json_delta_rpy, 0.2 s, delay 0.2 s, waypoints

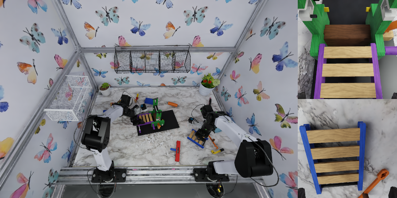R 231 -291 77, 6 -3 -100, 75 -66 6, 94. L 355 114 89, 13 -70 -71, -98 -20 2, 94. Camera -117 68 881, 63 0 -78, -1 -100 0

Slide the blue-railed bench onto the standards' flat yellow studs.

{"right": {"position": {"x": -7.5, "y": 1.6, "z": -19.1}, "rotation": {"roll": 1.9, "pitch": 3.1, "yaw": 1.0}, "grip": 1.00}, "left": {"position": {"x": -0.3, "y": 0.1, "z": -0.2}, "rotation": {"roll": 0.0, "pitch": -0.2, "yaw": 0.3}, "grip": 1.00}}
